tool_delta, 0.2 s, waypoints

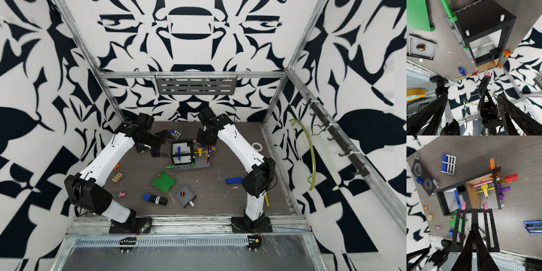R 1 643 476, -30 92 26, 93 34 -12, 6. L -158 633 437, 63 76 18, 14 -33 93, 89. Camera 891, 1 77 63, 100 -1 0

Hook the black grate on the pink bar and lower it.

R500510518494498501494 L500500500500500500501
